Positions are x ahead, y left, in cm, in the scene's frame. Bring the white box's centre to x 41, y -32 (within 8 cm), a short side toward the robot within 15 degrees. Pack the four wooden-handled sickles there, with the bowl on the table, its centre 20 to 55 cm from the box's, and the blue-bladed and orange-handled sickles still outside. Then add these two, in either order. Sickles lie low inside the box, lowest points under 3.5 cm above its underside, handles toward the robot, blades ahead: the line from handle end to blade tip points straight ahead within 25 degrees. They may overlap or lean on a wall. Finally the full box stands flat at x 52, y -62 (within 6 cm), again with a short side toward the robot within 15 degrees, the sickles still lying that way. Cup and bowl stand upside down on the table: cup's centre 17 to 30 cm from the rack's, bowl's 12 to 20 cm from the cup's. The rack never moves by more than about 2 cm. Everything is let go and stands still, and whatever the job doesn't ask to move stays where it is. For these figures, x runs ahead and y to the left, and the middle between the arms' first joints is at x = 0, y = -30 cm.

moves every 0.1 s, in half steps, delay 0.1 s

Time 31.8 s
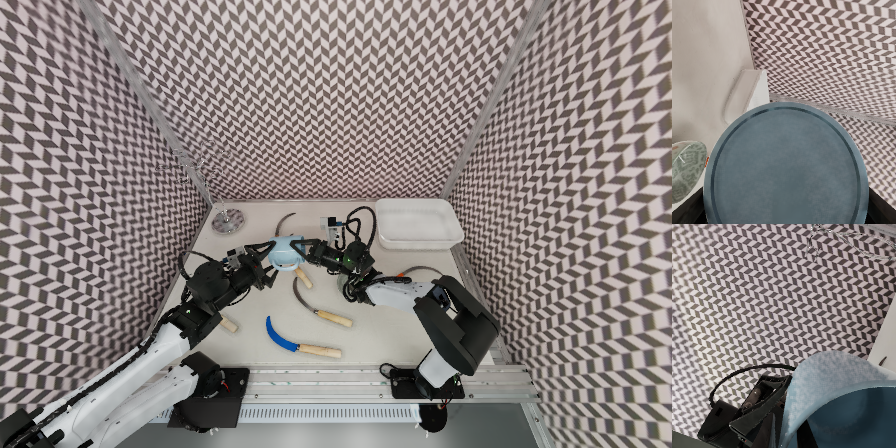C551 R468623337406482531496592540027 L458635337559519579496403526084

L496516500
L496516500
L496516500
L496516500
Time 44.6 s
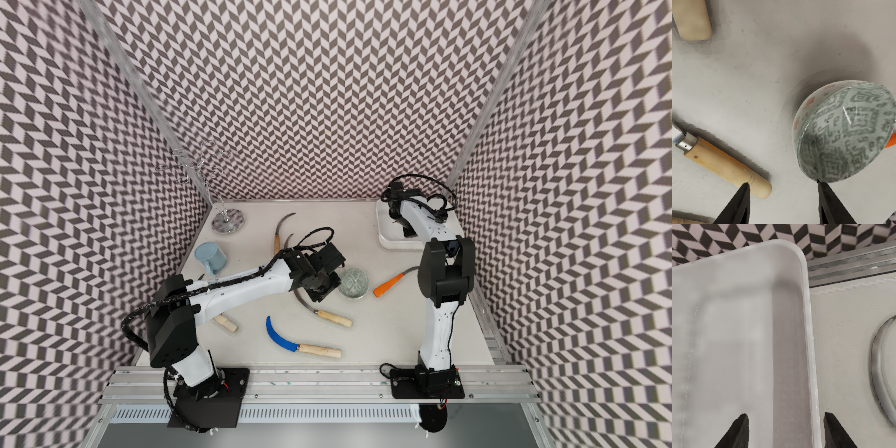C551 R582660376565574517498525403042 L497671324526594522577466554041

L511500494
L511500494
L511500494
L511500494
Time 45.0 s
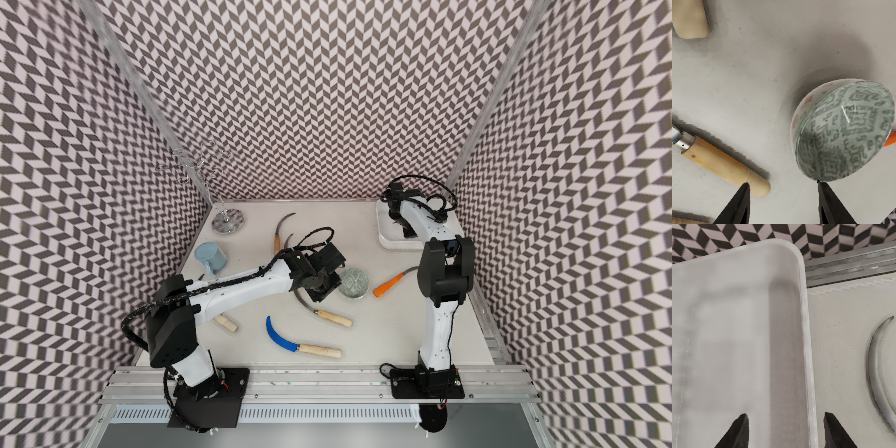C551 R582661375565574516498523403042 L497671324526594522577466554041

L511500494
L509500495
L508500497
L508500497
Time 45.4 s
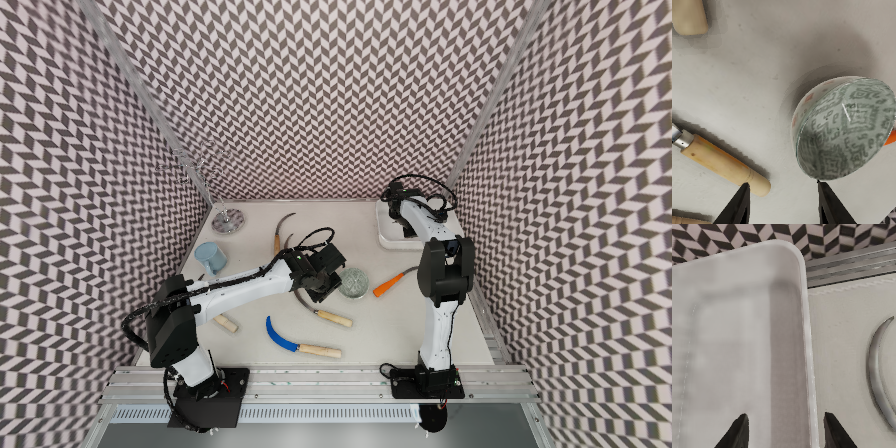C551 R582661375565574517498524403042 L497671324527594522577466554041

L508500497
L520518505
L529538509
L537558515
L537564520
L534558521
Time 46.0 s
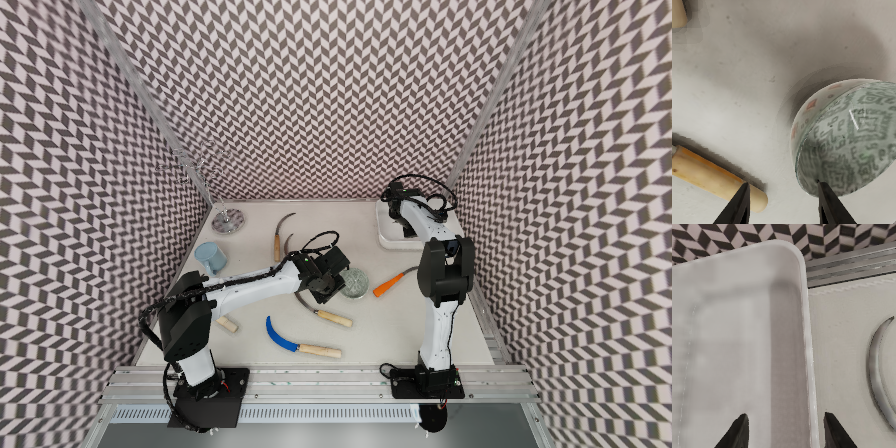C551 R582661375565574517498524403042 L501680325526595520577468555041

L531550519503502495500
L525544516503502495500
L522542515
L515534509
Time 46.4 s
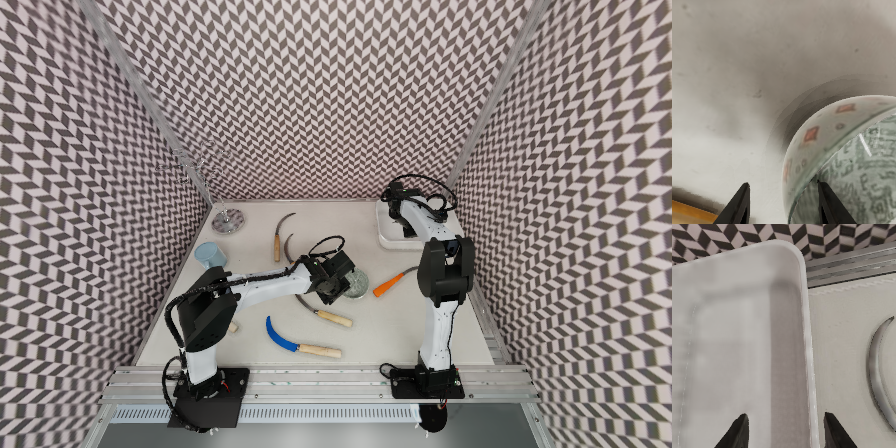C551 R582661375565574517498524403042 L505688327527594520577466554041

L510526507
L505518504
L503516504
L501514503501502498460
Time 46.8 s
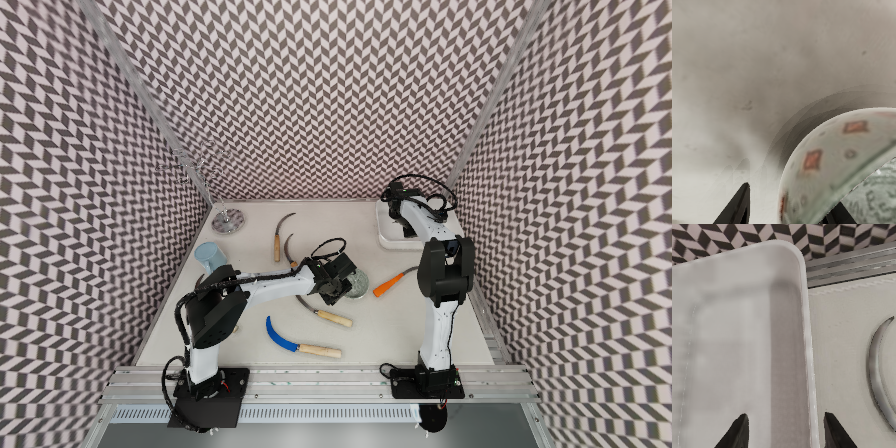C551 R582661375565574517498524403042 L506691328528594521576465554041

L499512502500502500460
L497508501500502500483
L499504502500500500493
L499504502500500500493
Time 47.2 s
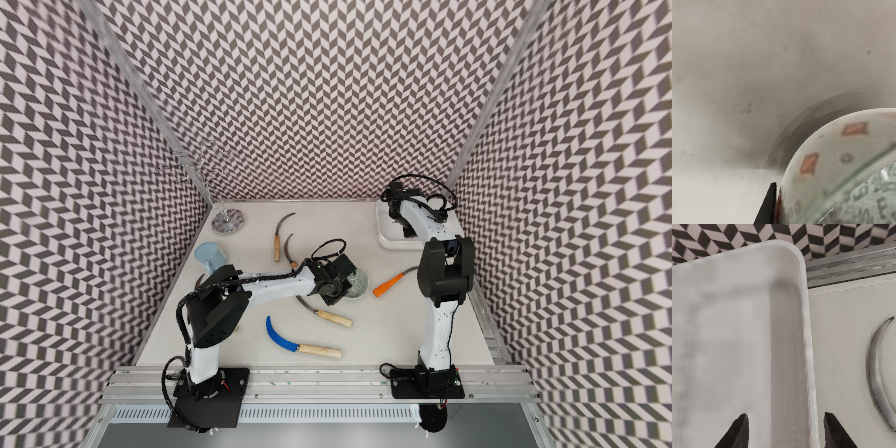C551 R582661375565574517498524403042 L506692328528594521577465554009

L499504502500500500493
L499504502
L499504502
L496478500
L491454496
L479412492502502501493
L471368491
L454348509516510503493
L445340536532518502493
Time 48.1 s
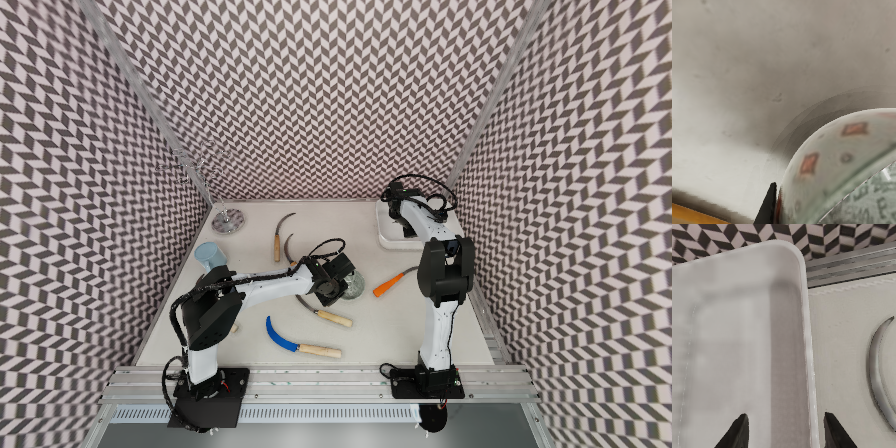C551 R582661375565574517498524403042 L502684325523596518579471554009

L433374553543526507493
L418410565546528515493
L432444554538522513493
L434456551537524515493
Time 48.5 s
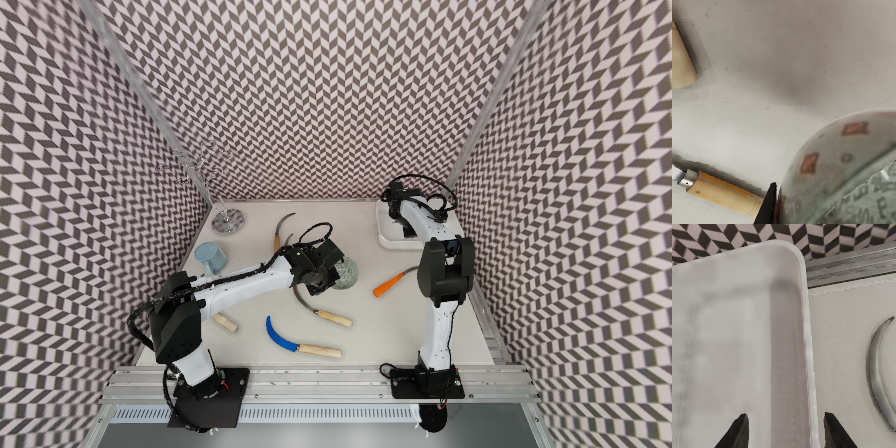C551 R582661375565574517498524403042 L492672331522593529586467539009

L438448557542528513493
L455440554539522507493
L451428566546524506493
L449426571550526506493
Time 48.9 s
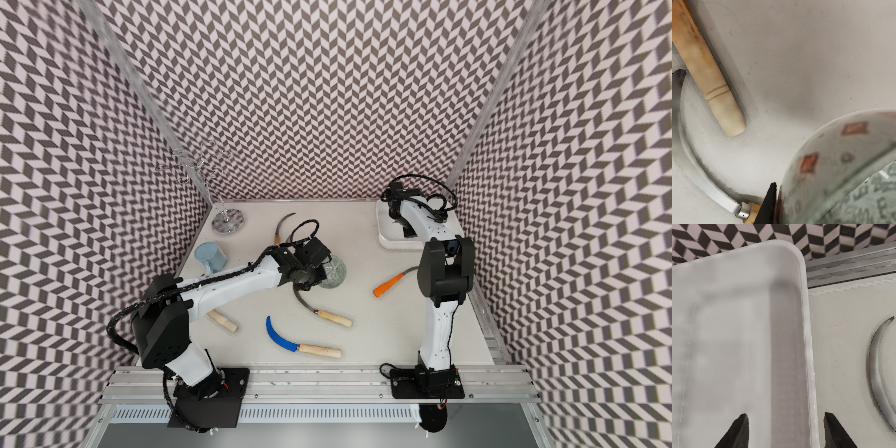C551 R582661375565574517498524403042 L483672336518592536593472525009

L457436559545522503493
L451432566546522506493
L452428570549526508493
L462430562544522505493
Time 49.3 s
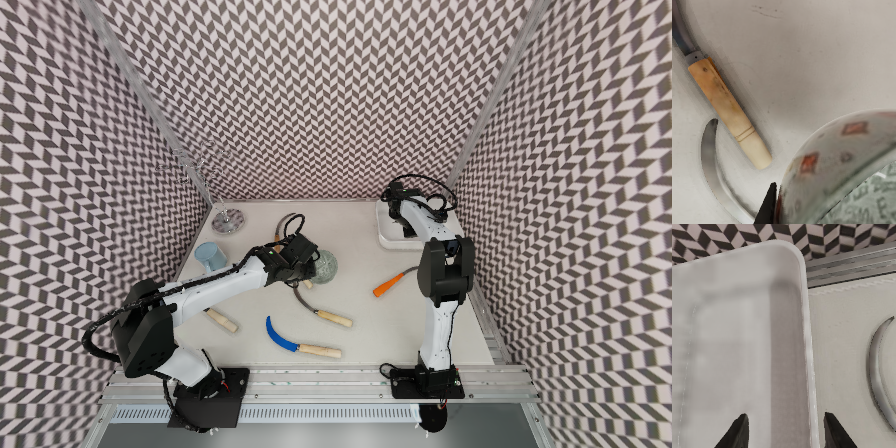C551 R582661375565574517498524403042 L474671341517587545596476510009

L453426566547522509493
L451424572550526510493
L457430564545522508493
L451428567548522511493
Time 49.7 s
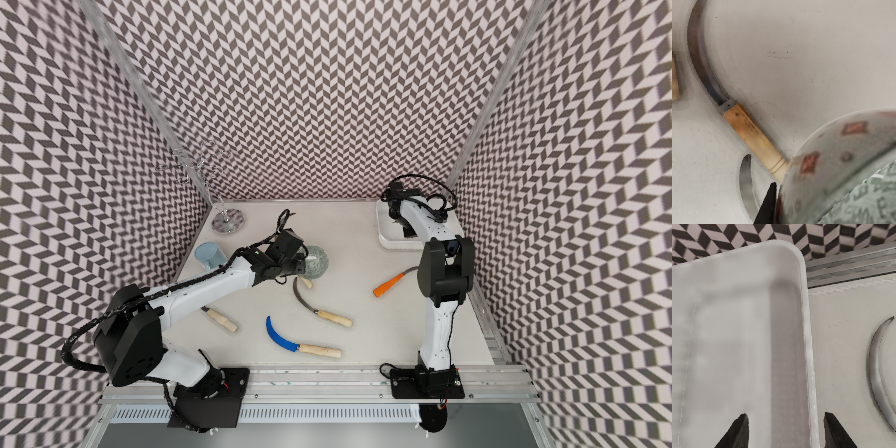C551 R582661375565574517498524403042 L464669348516583554598483497009

L452422570549524514493
L459426565545520512493
L451422567545520517493
L449422571546522519493
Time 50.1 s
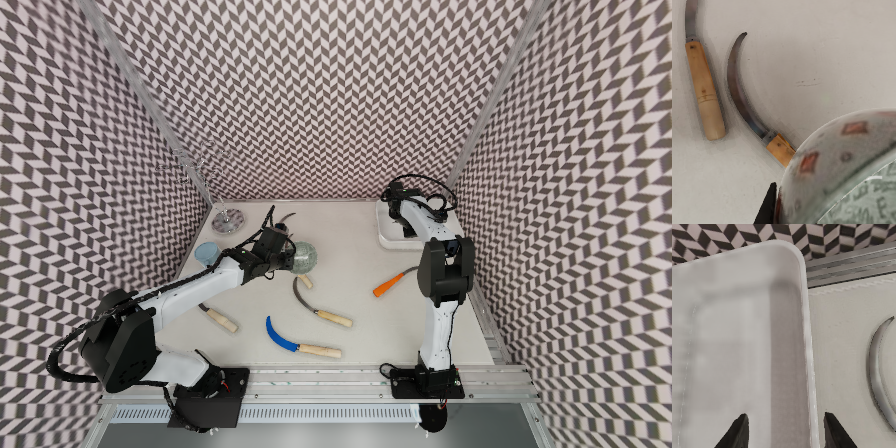C551 R582661375565574517498524403042 L456667354514578561599494485009

L455426563542518518493
L450424565543518522493
L449422567543520527493
L456424561541516521493
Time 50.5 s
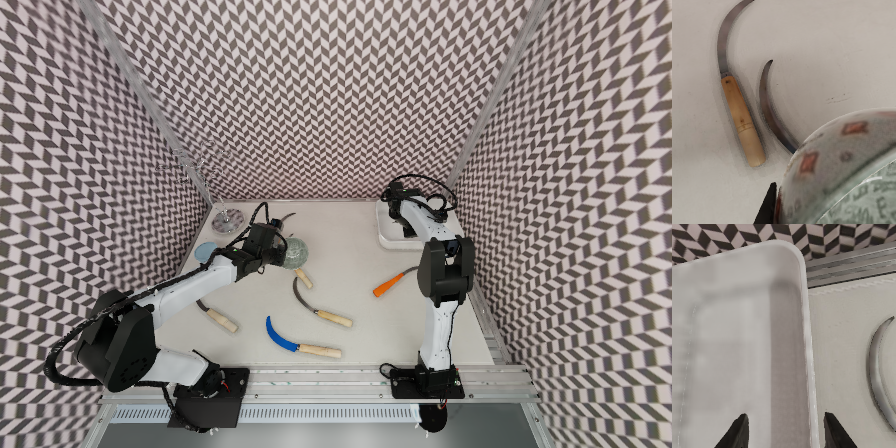C551 R582661375565574517498524403042 L448666361510574567597509476009

L447426566541512526493
L442428568542512533493
L455432558536508526493
L447438561536504532493
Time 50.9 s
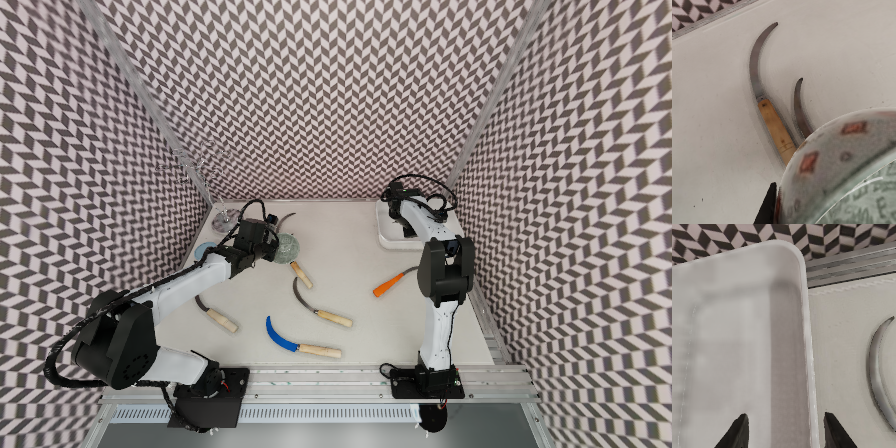C551 R582661375565574517498524403042 L439663367504568573592525471009

L443444564532504539493
L432448570533500547493
L423444574533496551493
L425436575534494554493
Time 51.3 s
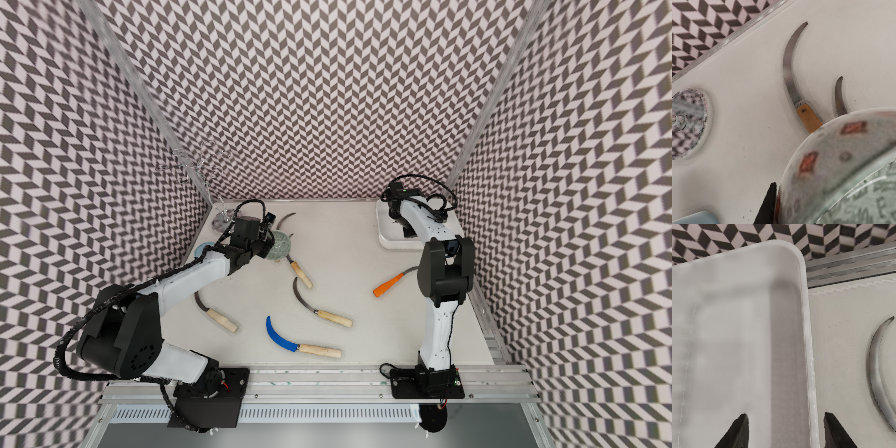C551 R582661375565574517498524403042 L430665373493565576584545469009

L427430576534494554493
L427424576536492555493
L426418578539492554493
L425412580541490554493
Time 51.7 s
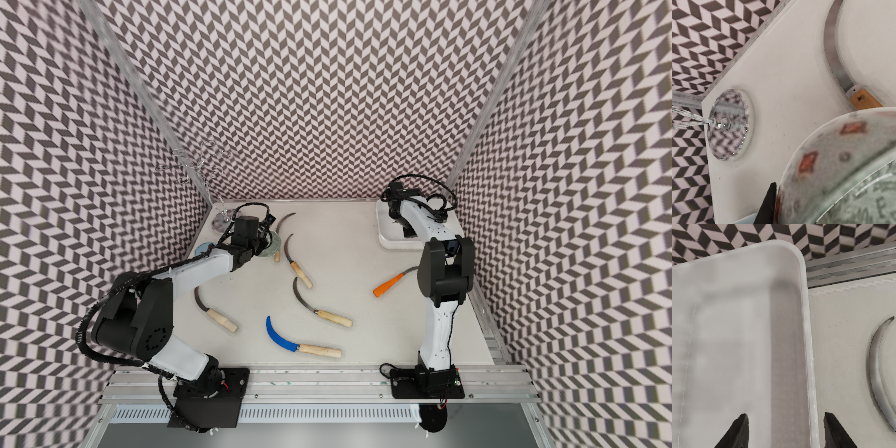C551 R582661375565574517498524403042 L420667379476558578567568470009

L425410580541490554493
L424408577540490556493
L424406577540490556493
L423402574542488555493
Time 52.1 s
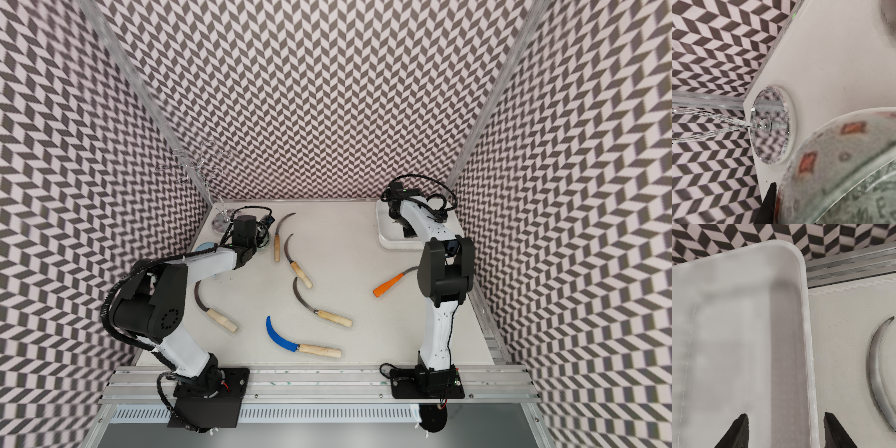C551 R582661375565574517498524403042 L410668387462546580546585473009

L423398574542488555493
L425396571544488556493
L424394568544490556493
L429404562543490554493
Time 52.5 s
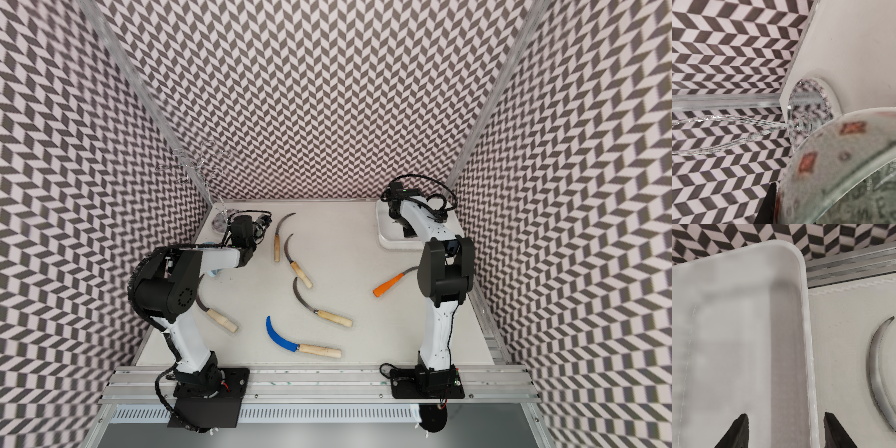C551 R582661375565574517498524403042 L399669395451530582521595478009

L435416553542490551493
L455438539541492535493
L474456523536494521493
L484462510530494512493
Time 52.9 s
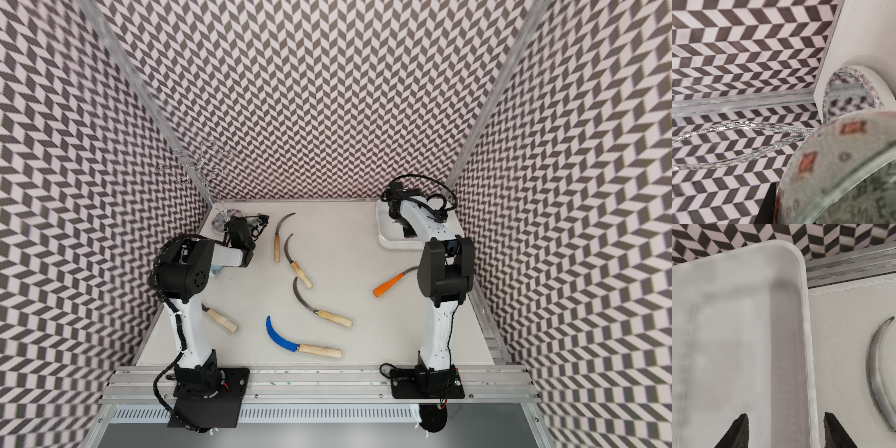C551 R582661375565574517498524403042 L393669401447512584502599487009

L487478505522496506493
L488494503516496503493
L489496504513496501493
L490506502511496501493
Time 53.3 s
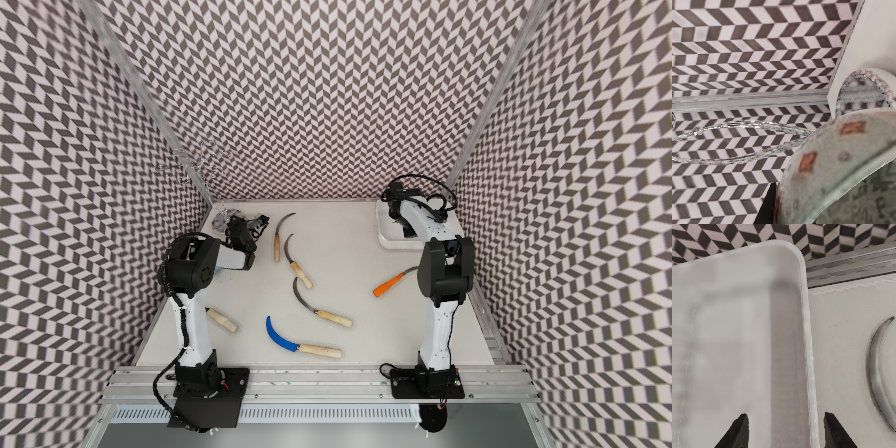C551 R582661375565574517498524403042 L393669402446505584500600494009

L490516502506496501493
L490522502
L490522502
L493528501
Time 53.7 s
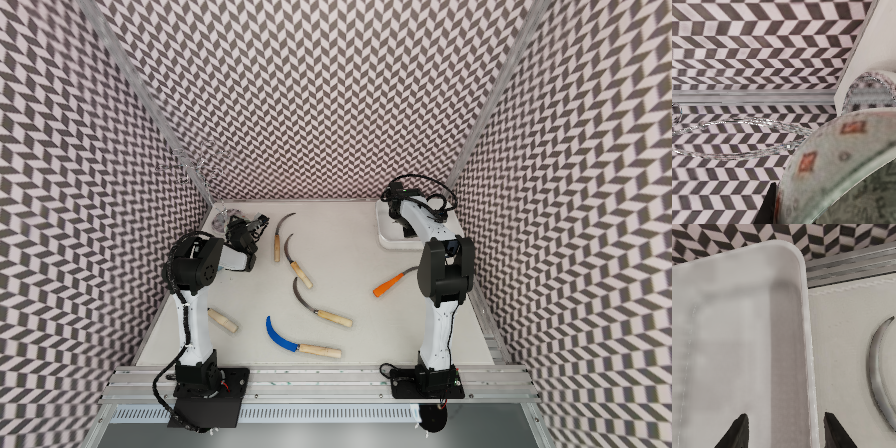C551 R582661375565574517498524403042 L392669402445500583500600500009

L493534501494498499493
L493540501493500501493
L493546501491500500493
L493550501489498499493
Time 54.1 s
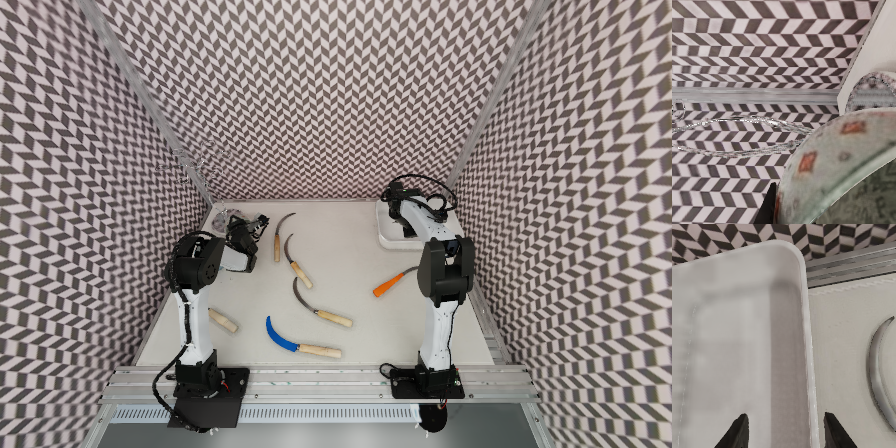C551 R582661375565574517498524403042 L392669402445497583500600503009

L493550501487498500493
L493550501485498499493
L494550499485500499493
L494550499483500499493
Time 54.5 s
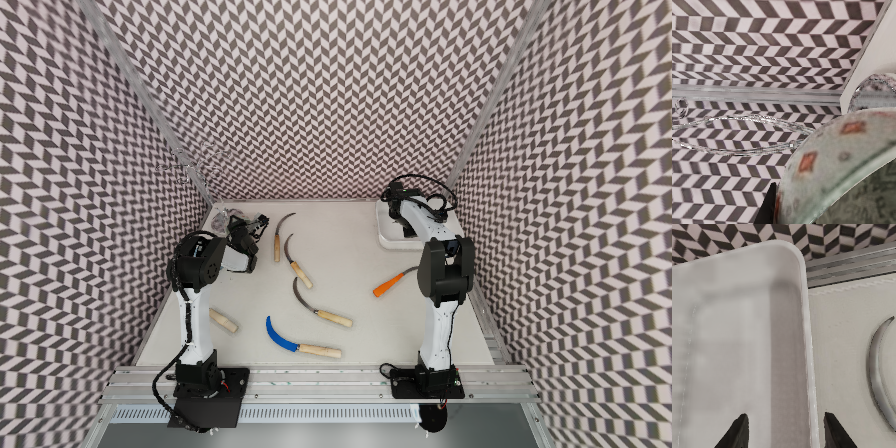C551 R582661375565574517498524403042 L392669402444496583500600505009

L494550499483500499493
L494550499483500499493
L494550499483500499493
L494550499483500499493
R503510499499500506500 L495554496483500499493
R505518498496498514500 L500558491483500499493
R509536495491496524500 L502562486483500499493
R511552492485492537500 L507566481482500500493
R509564491480488543500 L509570476480498500508
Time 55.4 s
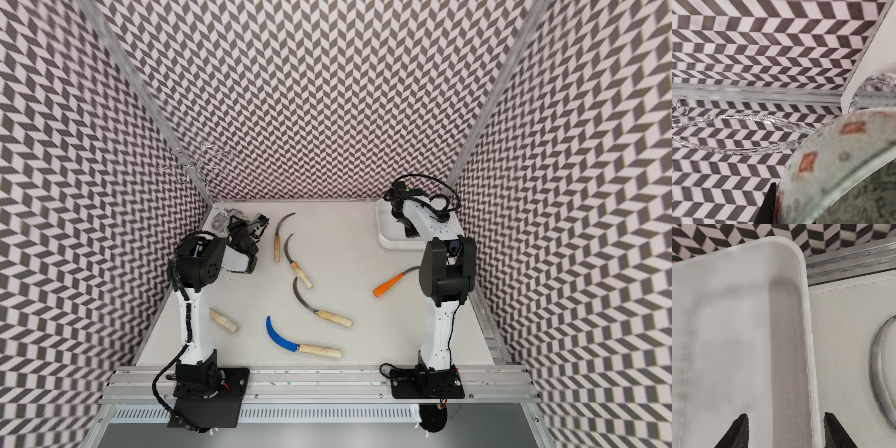C551 R584663376560578515495523403042 L392669401444495583500600506009

R502572490478486547500 L509572471478498499500
R493580492482486538500 L514570469476498500514
R486588496486486529500 L518572466474498499500
R484588497491488520500 L520570467474498499500
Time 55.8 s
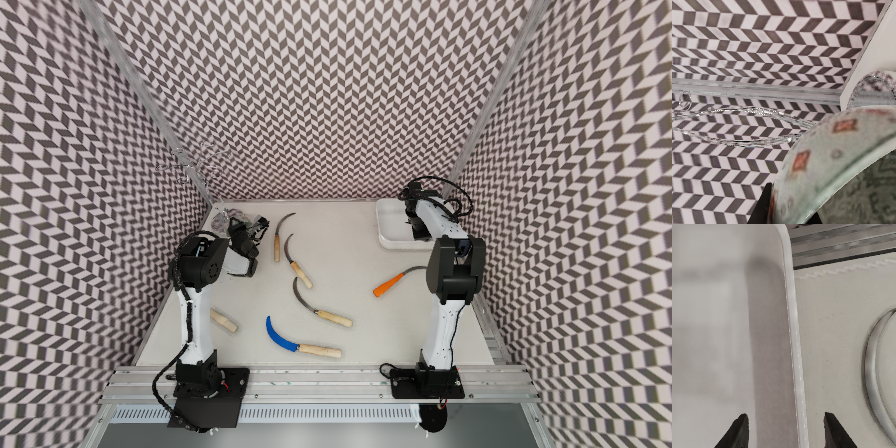C551 R588671374547588511494515401042 L394671398445495583501600507022

R486580502493490514500 L515562467476498500493
R491574505497492512500 L513560464472496498500
R492568507498494508500 L513562462470496497500
R494552504498494508500 L515566458465496495516
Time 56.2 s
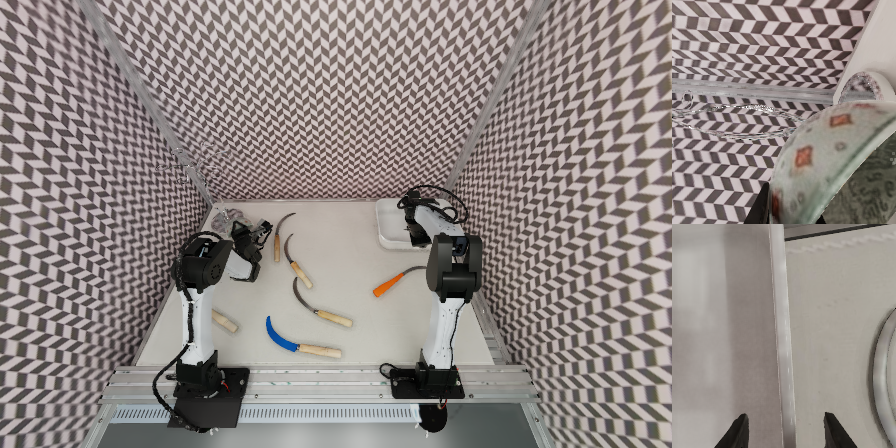C551 R587681374543590510496513401042 L396671394444495583502600507017

R493536501497496507500 L523566456460498490515
R493524497497496507460 L524556458452500484530
R493518497497496505460 L514520465457496478522
R494518495495496506480 L508500473460494472530
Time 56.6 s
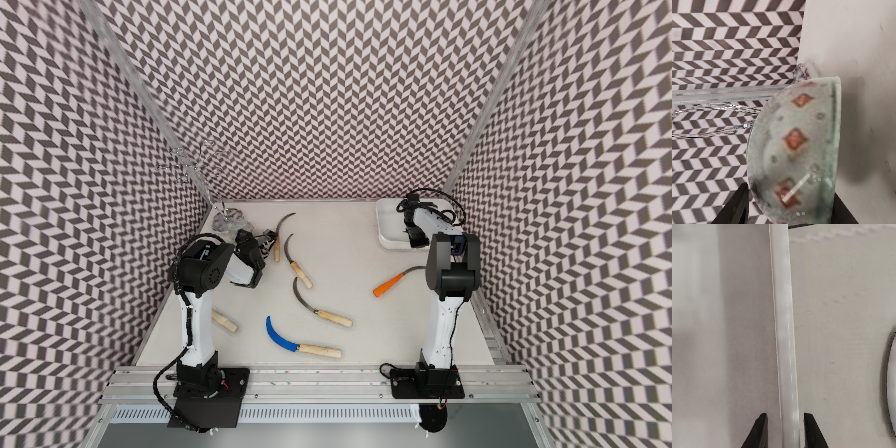C551 R587683375543590510497513401007 L401685387447521582507598479053

R494518495497496507493 L508476484467494467520
R488494492502496505493 L507476490469494468524
R484468492506496505493 L508480497471496467515
R478440490513494506493 L513478491481498475510
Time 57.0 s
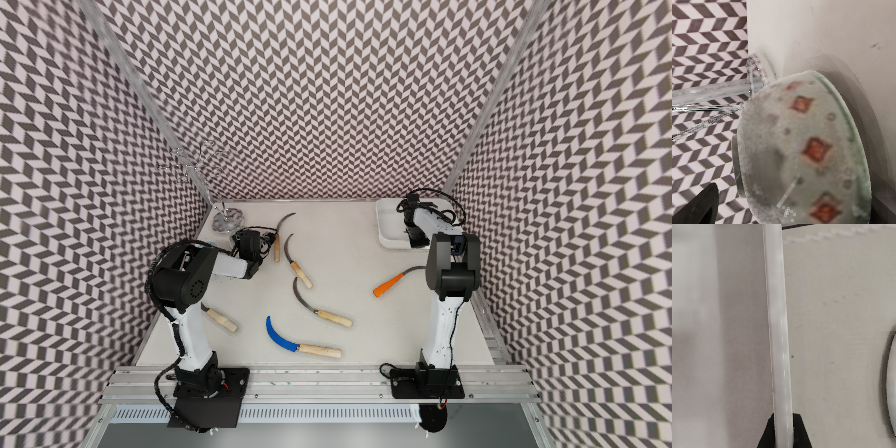C551 R587683375543590511497513401007 L402686384449544573520589460086

R475412488519492507493 L516474485491498482500
R470386493526492506493 L516472479497498488500
R472394502527492504493 L513472486502498490500
R467410513527478504493 L517470483503500493500
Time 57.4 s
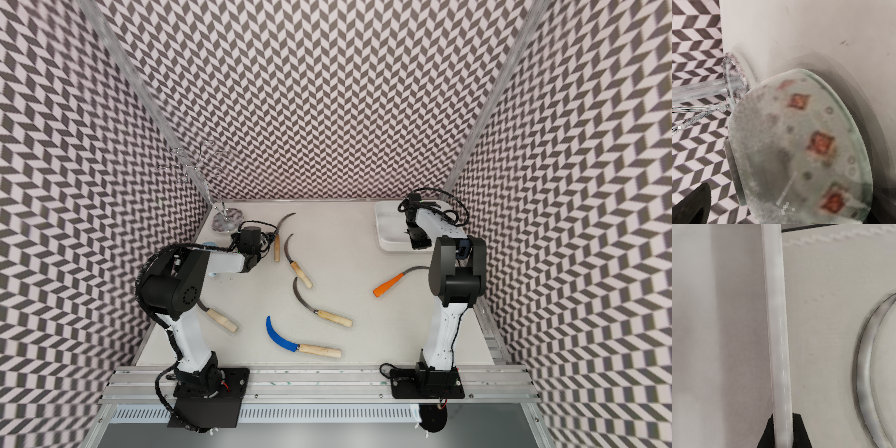C551 R584676370541591512499513401007 L403686381450553569527585454089

R463428513527464504493 L524470476503500493500
R459442512524450505493 L533468467503502493500
R454442518526444506493 L535466463503500493500
R452438532531440506493 L535444459498498490500
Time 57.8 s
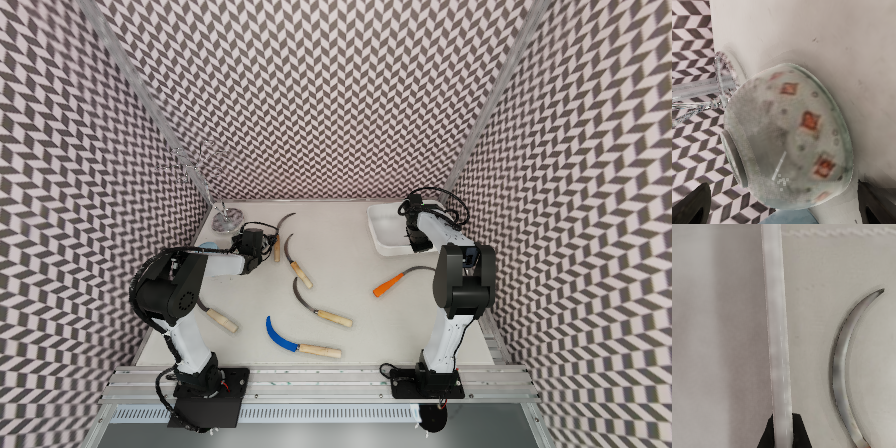C551 R580675364536592515517510402007 L407686376452556568528582451089

R450436541534438507493 L533420458495496487500
R448436544534438507493 L530396459494496484495
R446438545534440507493 L531382466495496482495
R453440549534452507493 L524404476496496485500
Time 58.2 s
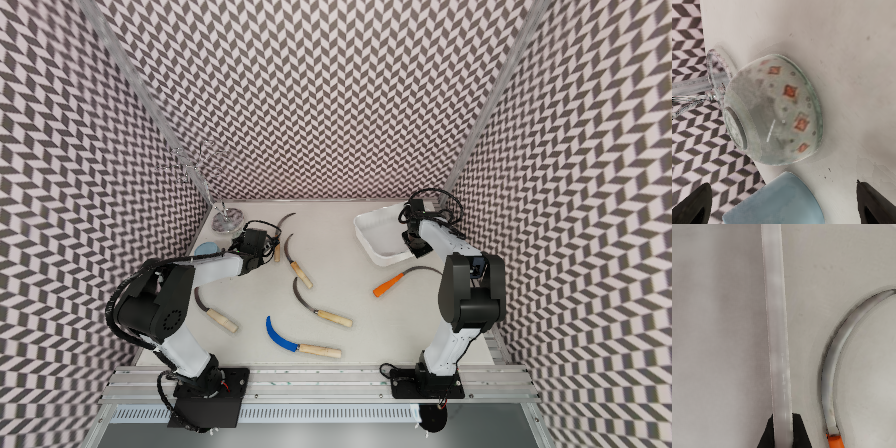C551 R576675362528593524542510410007 L412677370455563563532577446085

R451440548533454509493 L521416464493492481500
R448440549534454512493 L519424451490488480500
R449438547534458512493 L518424453494488480500
R438436546534452512493 L509428453505478476493
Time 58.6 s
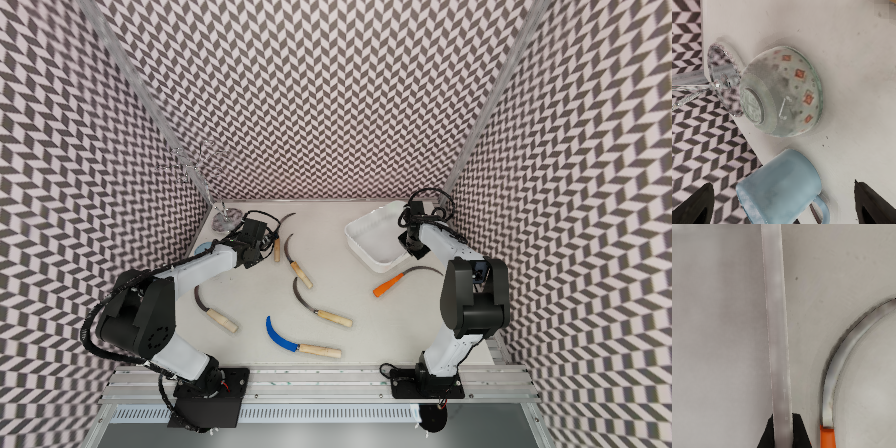C551 R572675362521594528558511419007 L415669364457571556540570441085

R431436547533446514493 L498442448511468472493
R422436549533440514493 L487460448514460469494
R413436548533436515493 L484464450520456467500
R406438549532434517493 L482466454524452467500
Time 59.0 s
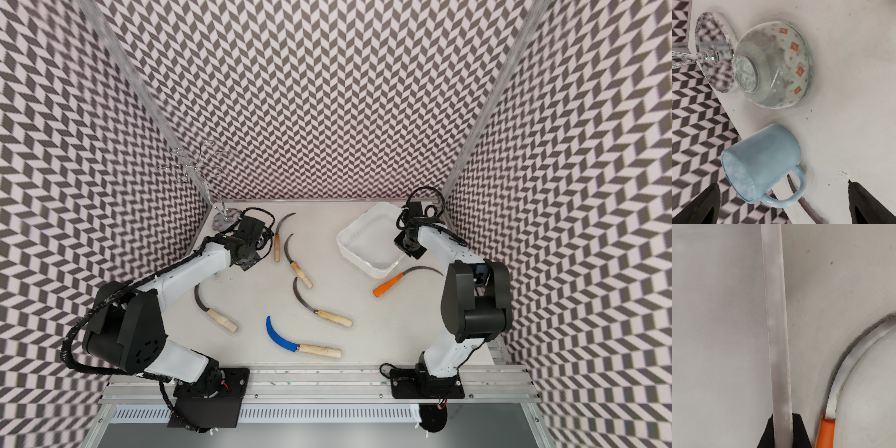C551 R566675363513594531575511435007 L414665356457575550557566450076

R402438549531432519493 L478472452524450467500
R397436551531432519493 L478478452523452469495
R393436554530432521493 L477482454523454471495
R390434556530432521493 L476480458522456473500
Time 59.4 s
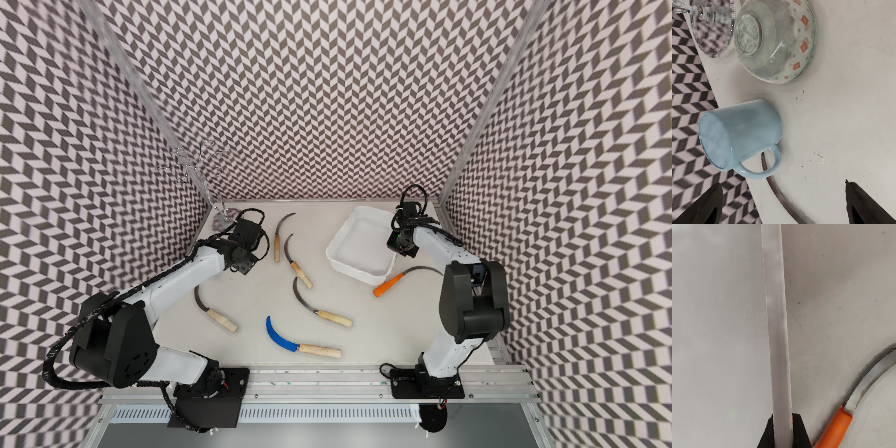C551 R556675363502595532590512458007 L412665349456578545574560469072

R386436559528432524493 L474480461522456473500
R385444556525432523493 L476480462521458474500
R384454549520432523493 L476482462521458474500
R394478538517438519493 L477482460521458474495
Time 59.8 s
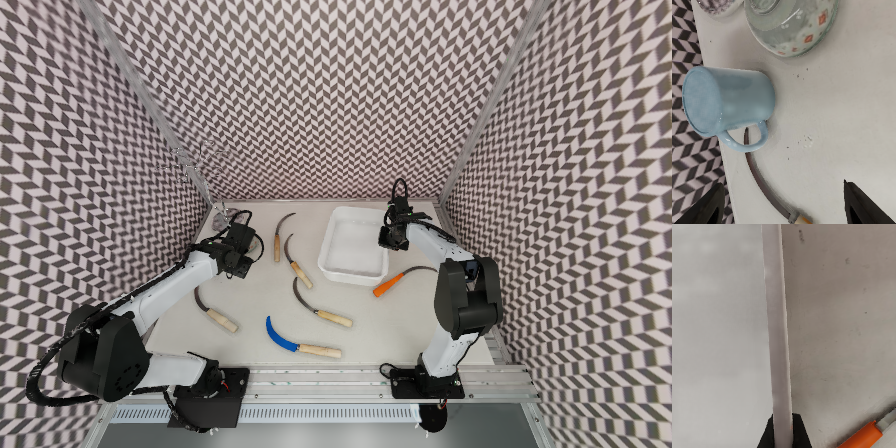C551 R546673368491594534598515486007 L408665343456580541584553488072

R405498533517446515493 L477482460521458474495
R425512527516462512493 L478482461523458475495
R440516529519474511493 L478482461521458474500
R453524524518482509493 L478484461520458476500
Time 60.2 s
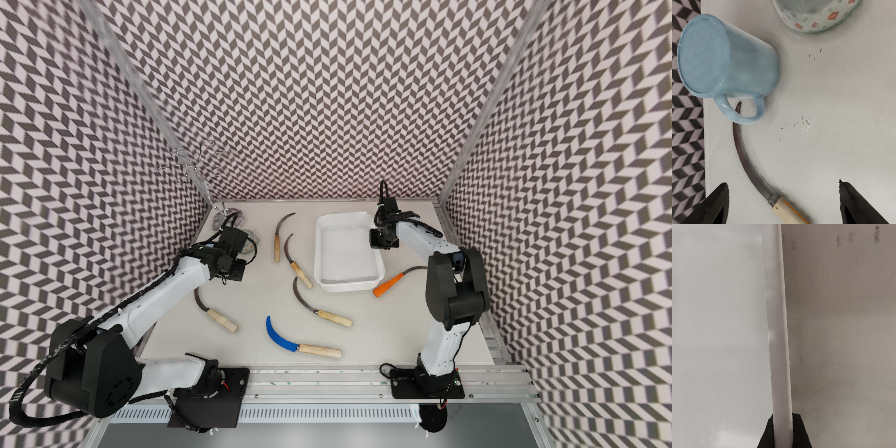C551 R538677370486593533599513504007 L405665337457582537590543508065

R463534518513486506493 L478484461520458476500
R470544512510488502493 L479486459520458476500
R477550507507490499493 L479488459520460476500
R479540501505492498493 L478488461520460476494
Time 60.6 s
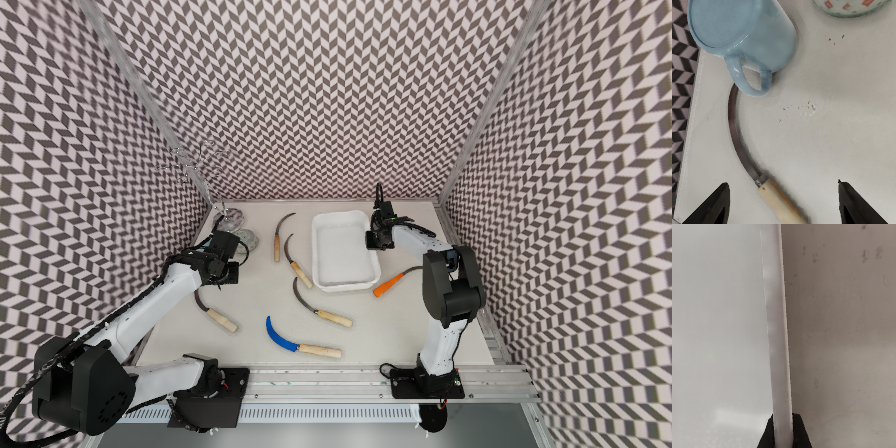C551 R536682372484592537599514507007 L402665331459585533590533529065

R482530500504492497493 L478488461518460475494
R484522497501492498531 L480488462518460475495
R487524494499492497531 L480488462517460477500
R487522494498492499522 L483490461517460477500
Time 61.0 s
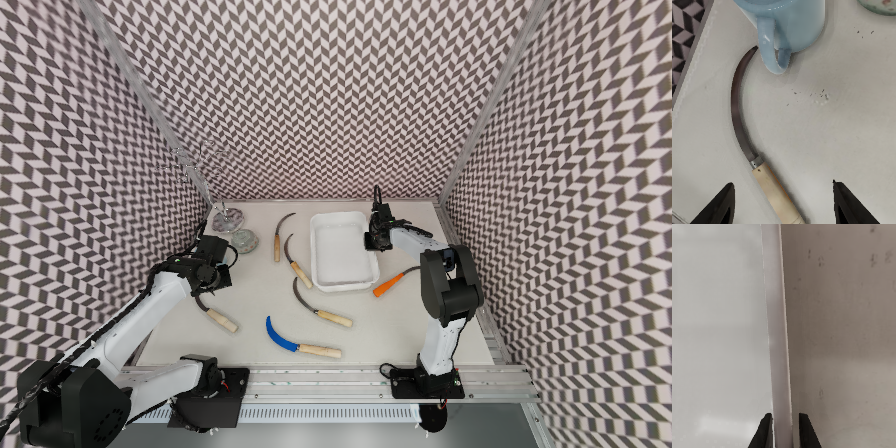C551 R535684373486591538599512508036 L399666326462587530585521548058

R487516494499492502500 L483490461517460477500
R488492492501494503500 L481490460517462477500
R486472491501494503500 L481490460517462477500
R488442488501494503500 L485492462516464479494
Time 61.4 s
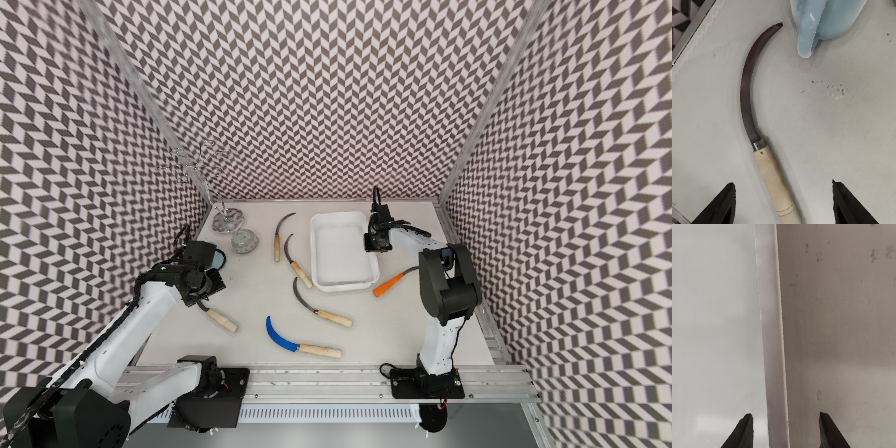C551 R536685372487592537599511507037 L396666320465590528575509565058

R487412490503492504500 L488492465516466481494
R486400493508492506500 L490492473514474484500
R488388488519494507500 L489498473514474484500
R491394476525496507500 L489504473514474484500
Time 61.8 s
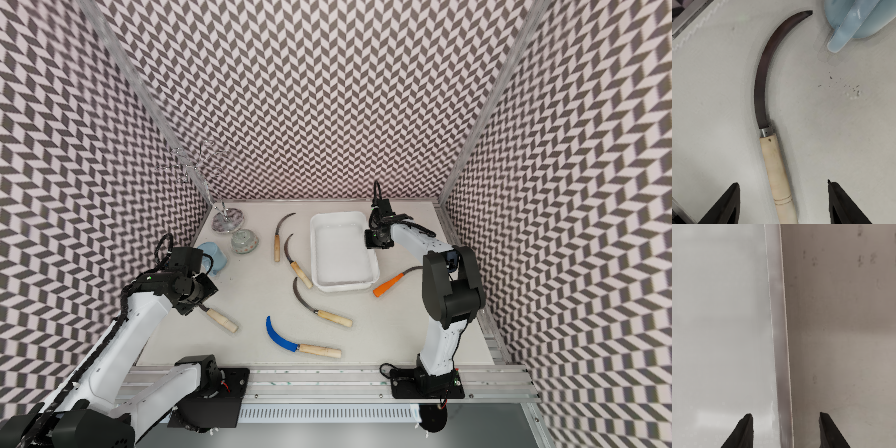C551 R536675372487592538599511508037 L394666315469591527564499577053

R492414474523496507500 L489504477513476486500
R490428473525496507506 L491510482512480488500
R490442480527498508506 L491514487513482491500
R489450481527498508500 L492516489512484493500
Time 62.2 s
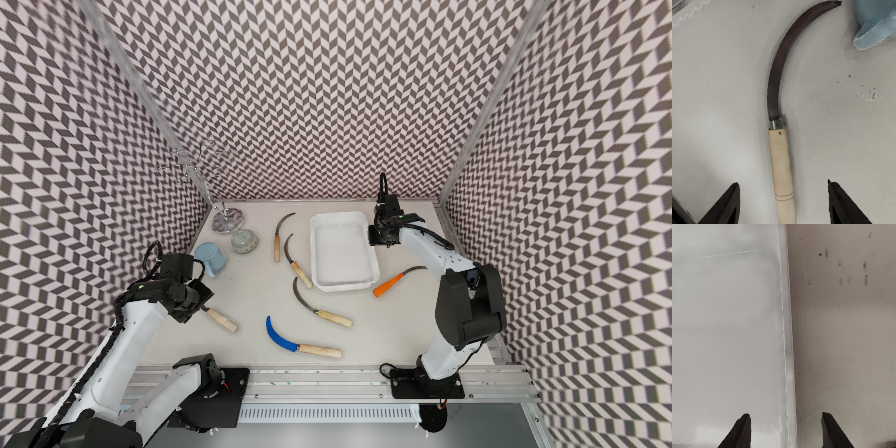C551 R537664368487587547599510508042 L392670310473593524554494584053

R486452491525498507500 L492506498515488496500
R484454501523498508500 L494504508516492499500
R485462504520498509500 L492504512515496501500
R485470499516498508500 L492506512513496501500
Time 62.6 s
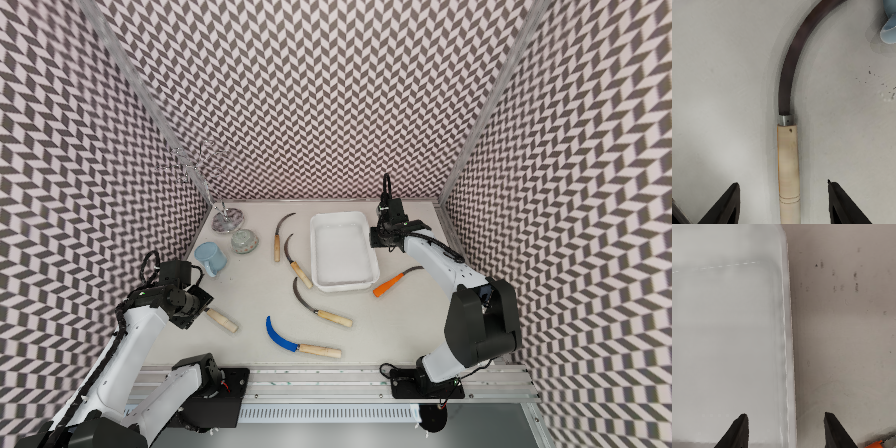C551 R537660366487583554599510509042 L392674308475594523550492586053

R486470498516496508500 L491502514513498501500
R486468498516496508500 L491502514514498502500
R486466498516496508500 L491504514512498503500
R486468498515496509500 L492502512512498503500
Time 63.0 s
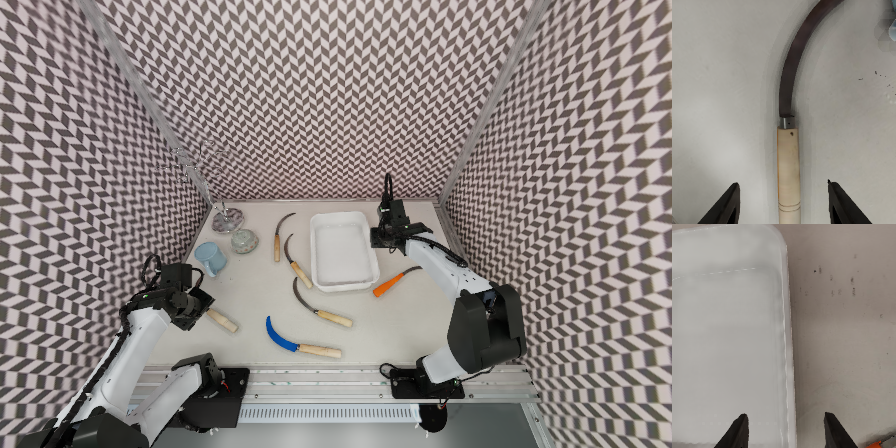C551 R538658365487581557599510508042 L392677308475594524549491587053

R485472499514496509500 L491494514512500503500
R484478501512496508500 L491490514512500503500
R484480501510496507500 L492488512511500505500
R484480501510496507500 L495490511509500504500
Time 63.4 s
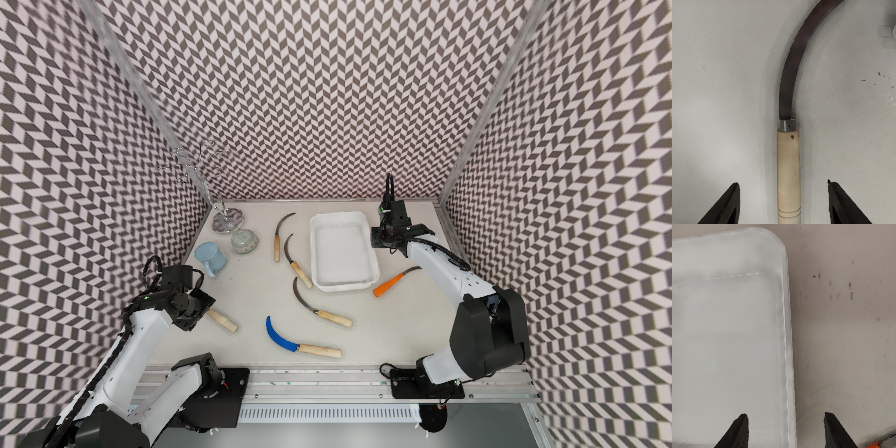C551 R538657365487580558599510508042 L392678309475594525548490587053

R484480501510496507500 L494490508509500504500
R482482500509496509500 L494488508509500504500
R483482499509496509500 L494488508509500504500
R483482499509496509500 L493488510509500504500
R483482499509494509500 L493488510509500504500
R482480500510494507500 L493488510509500504500
